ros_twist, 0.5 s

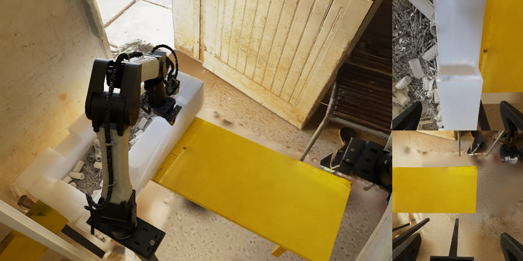R 279 -249 471, 45 2 -89, 1 -100 -2, 94. L 367 325 179, 1 -1 -100, -3 -100 1, 94. Camera -98 -62 982, 49 26 -83, 47 -88 0

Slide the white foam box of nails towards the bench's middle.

right_twist: {linear: {x: 0.000, y: 0.000, z: 0.000}, angular: {x: 0.00, y: 0.00, z: 0.00}}
right_gripper: {position: 0.094}
left_twist: {linear: {x: 0.000, y: 0.002, z: -0.082}, angular: {x: 0.00, y: 0.00, z: 0.00}}
left_gripper: {position: 0.094}
